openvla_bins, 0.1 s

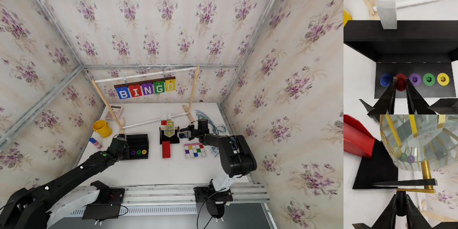R 76 121 827, -73 -5 68, -5 -99 -13, 18. L -309 241 750, -5 11 99, 100 -5 5, 21. Camera 791, 1 -64 -77

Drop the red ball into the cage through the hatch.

128 128 128 128 128 128 35 138 118 121 133 128 128 45
